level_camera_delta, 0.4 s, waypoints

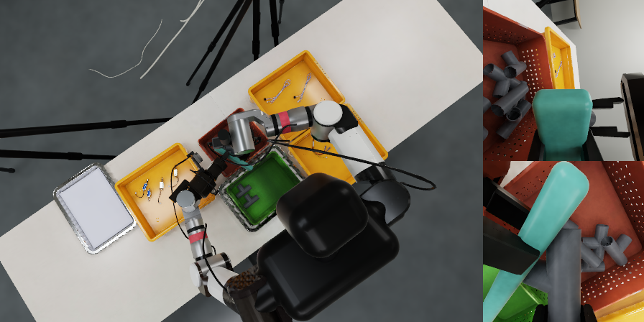R -5 1094 180, 0 100 1, -10 -1 100, 22. L -68 1112 146, 45 18 88, 27 -96 6, 28. Camera 1271, 0 99 11, 100 0 0

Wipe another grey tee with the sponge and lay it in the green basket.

R500500498499500500478 L510503494500500500472
